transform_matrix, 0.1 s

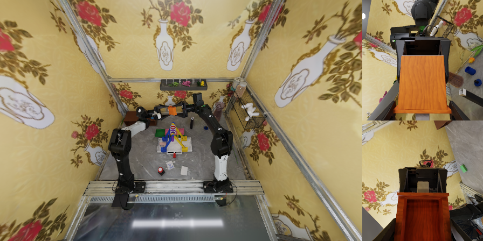R 428 -8 348, 3 98 -19, -44 -16 -88, 63. L 439 46 333, 7 -99 14, -45 -16 -88, 63. Camera -134 -53 893, 65 0 -76, 0 -100 -1
right matrix: 0.896 -0.444 0.030 0.428 -0.112 -0.161 0.981 -0.008 -0.431 -0.881 -0.194 0.348; gripper: 0.063
left matrix: -0.892 -0.447 0.075 0.439 -0.001 -0.162 -0.987 0.046 0.453 -0.880 0.144 0.333; gripper: 0.063

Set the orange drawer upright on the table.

right matrix: 0.894 -0.447 0.037 0.432 -0.122 -0.164 0.979 -0.008 -0.431 -0.880 -0.201 0.345; gripper: 0.022
left matrix: -0.891 -0.447 0.078 0.439 -0.004 -0.164 -0.986 0.047 0.454 -0.879 0.145 0.331; gripper: 0.022
